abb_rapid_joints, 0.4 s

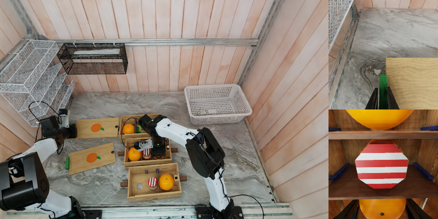R joints 43 118 91 -63 0 -50, 286 -42 49, 0 0 -100, 100 5 0, 64. L joints 20 88 47 1 12 11, 408 413 103, 76 6 -64, 6 -100 -2, 11. Camera -119 -62 882, 63 -1 -77, -2 -100 0
T_ROB_R: MoveAbsJ [43.0,118.0,90.8,-63.1,0.3,-50.0], vmax, fine, tool0;
T_ROB_R: g_MoveTo 63.7;
T_ROB_L: MoveAbsJ [19.6,88.5,47.5,0.9,11.8,10.8], vmax, fine, tool0;
T_ROB_L: g_MoveTo 10.9;

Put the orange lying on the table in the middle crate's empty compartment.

T_ROB_R: MoveAbsJ [43.0,118.0,90.7,-62.8,0.3,-50.0], vmax, fine, tool0;
T_ROB_R: g_MoveTo 76.8;
T_ROB_L: g_MoveTo 4.4;
